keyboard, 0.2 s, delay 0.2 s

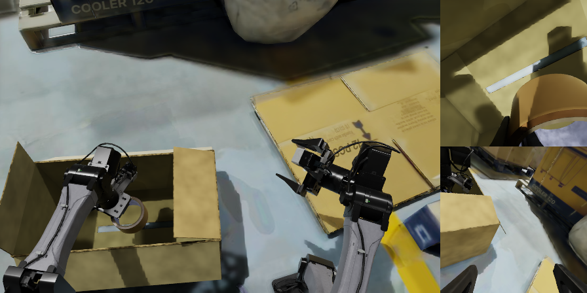R 164 685 386, -78 26 57, 44 -42 80, 87. L -296 903 348, -1 100 10, 90 6 -42, 13. Camera 1061, 0 85 52, 100 0 0

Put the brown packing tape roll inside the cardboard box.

R> z2 L> f23 w1 x13
